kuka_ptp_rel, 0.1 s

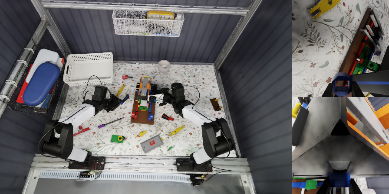R joints 20 92 50 13 -33 -68, 382 -63 156, 50 77 -41, 70 -8 71, 27. L joints -15 88 49 -14 22 -53, 349 144 87, 44 -52 -73, 35 -65 68, 26. Camera -100 -15 981, 48 -1 -88, 2 -100 2

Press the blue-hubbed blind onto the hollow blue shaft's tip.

R: GRIP(0.0)
L: PTP_REL {A1 1.07, A2 1.37, A3 -0.41, A4 3.78, A5 4.11, A6 -0.75}
L: GRIP(0.0)
